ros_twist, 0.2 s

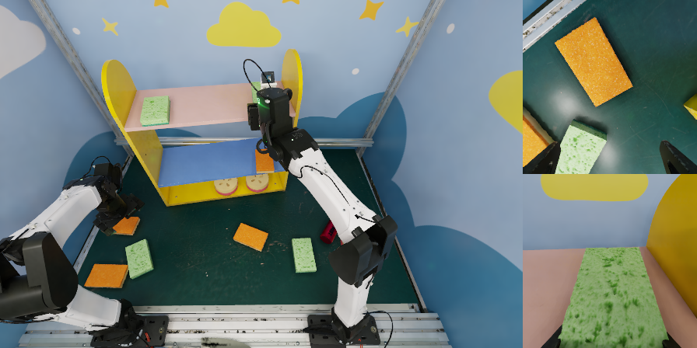R 518 -76 422, 97 9 -20, 10 -99 2, 60. L 309 397 107, 15 19 -97, 83 -55 2, 92. Camera -51 -55 800, 63 -2 -78, -1 -100 2

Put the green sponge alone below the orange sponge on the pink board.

right_twist: {linear: {x: 0.016, y: 0.006, z: -0.025}, angular: {x: 0.00, y: 0.02, z: 0.03}}
right_gripper: {position: 0.053}
left_twist: {linear: {x: 0.054, y: 0.011, z: -0.042}, angular: {x: -0.01, y: -0.03, z: 1.31}}
left_gripper: {position: 0.092}
